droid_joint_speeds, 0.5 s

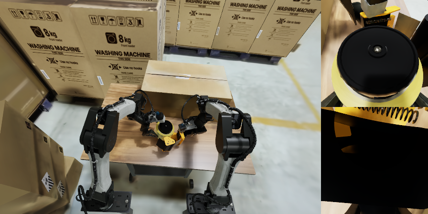R joints 1 114 79 -58 -17 -110, 347 -174 41, -6 28 -96, 94 34 4, 36. L joints -14 116 79 -50 48 83, 336 16 83, -14 -73 -66, -99 16 4, 88. Camera -82 6 806, 62 0 -78, 3 -100 2

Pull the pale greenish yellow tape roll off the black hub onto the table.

[0.00, 0.00, 0.00, 0.00, 0.00, -0.01, 1.00, 0.00, -0.01, 0.00, -0.01, 0.01, 0.01, 0.45]
